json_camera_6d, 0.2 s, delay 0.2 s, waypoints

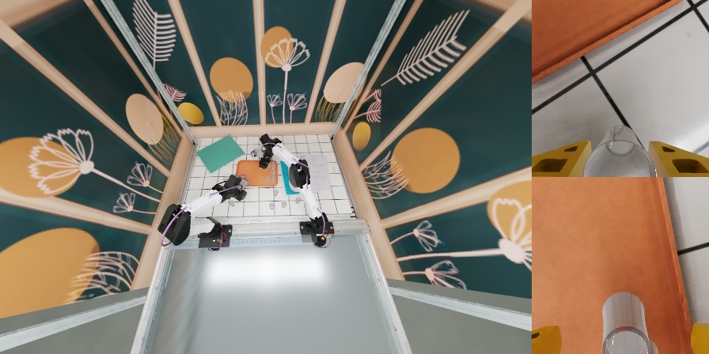R -21 -108 1080, -33 37 87, 24 -86 46, 70. L -157 102 969, 26 10 96, 85 46 -28, 31. Camera 946, -2 -49 -87
{"right": {"position": [-0.021, -0.108, 1.080], "rotation": [-0.912, -0.361, -0.197, 0.240, -0.856, 0.458], "gripper": 0.070}, "left": {"position": [-0.157, 0.102, 0.969], "rotation": [0.466, -0.884, -0.037, 0.845, 0.457, -0.278], "gripper": 0.031}}

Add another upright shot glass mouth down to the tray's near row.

{"right": {"position": [-0.016, -0.127, 1.016], "rotation": [-0.764, -0.562, -0.317, 0.315, -0.754, 0.576], "gripper": 0.070}, "left": {"position": [-0.156, 0.072, 0.921], "rotation": [0.305, -0.935, -0.179, 0.806, 0.354, -0.474], "gripper": 0.018}}
